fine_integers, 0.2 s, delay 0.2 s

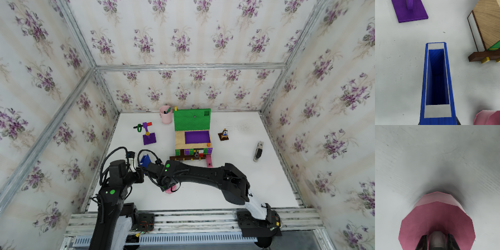R 171 139 66, 20 10 -97, 54 -84 2, 23. L 218 274 133, 70 -23 -67, -9 -97 24, 24. Camera -118 48 884, 64 -2 -77, -2 -100 0
17109,13856,6618,-29571,-8629,-3444,2339,21766,27373,13254,26597,147,11112,2382

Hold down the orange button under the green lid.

17157,13799,7598,-29571,-8629,-3444,5154,21766,27373,13254,26598,150,11109,0
